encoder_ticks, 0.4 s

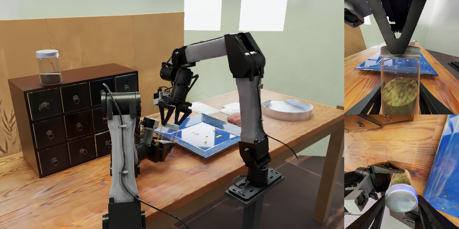R joints 2 101 85 -74 -23 1, 319 -160 133, -2 40 -92, 1 -92 -40, 65. L joints -34 133 50 82 52 -1, 312 -128 67, 6 -100 -2, -100 -6 2, 63. Camera -430 494 559, 70 -62 -37, -66 -75 0
2068,3196,3015,1204,1788,2056,65,1662,3556,2618,2978,2641,2041,63

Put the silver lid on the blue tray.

2044,3200,3099,1113,1794,1948,24,1662,3556,2618,2978,2641,2041,22
